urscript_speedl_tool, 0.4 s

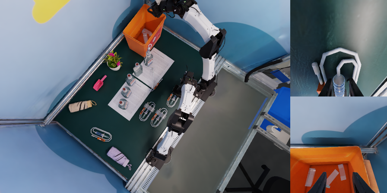R 38 646 679, -67 56 50, 60 0 80, 39. L 243 924 180, -6 99 -10, 86 0 -51, 29. Camera 941, 0 98 18, 100 0 0

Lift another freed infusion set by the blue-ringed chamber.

speedl(in_tool([0.000, 0.000, 0.000, 0.00, 0.00, 0.00]), a=5) # right
rq_move(147) # right
speedl(in_tool([0.000, 0.000, -0.001, 0.00, 0.00, -0.01]), a=5) # left
rq_move(192) # left
